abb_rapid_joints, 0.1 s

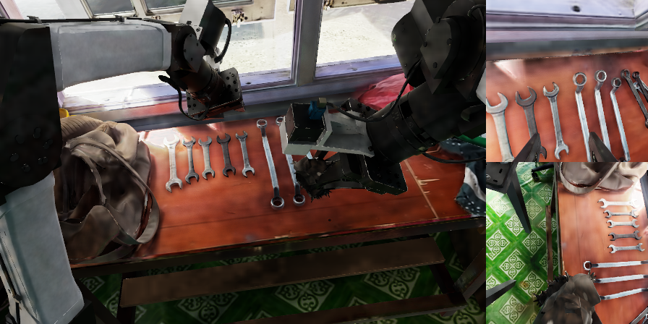R joints 12 75 71 -74 -37 -90, 220 -80 218, 5 62 -78, 95 20 22, 25. L joints -15 109 85 -35 6 -30, 458 87 114, 46 -24 -85, 14 -93 33, 45. Camera -63 -49 558, 65 15 -75, 16 -99 -6
T_ROB_R: MoveAbsJ [11.9,74.7,71.3,-73.7,-36.6,-90.0], vmax, fine, tool0;
T_ROB_R: g_MoveTo 24.9;
T_ROB_L: MoveAbsJ [-15.4,109.4,84.8,-34.7,6.2,-29.8], vmax, fine, tool0;
T_ROB_L: g_MoveTo 44.5;

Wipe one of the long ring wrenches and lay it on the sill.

T_ROB_R: MoveAbsJ [11.8,74.5,71.7,-73.7,-36.8,-90.2], vmax, fine, tool0;
T_ROB_R: g_MoveTo 0.0;
T_ROB_L: MoveAbsJ [-16.5,115.1,87.2,-27.7,7.5,-34.3], vmax, fine, tool0;
T_ROB_L: g_MoveTo 43.7;
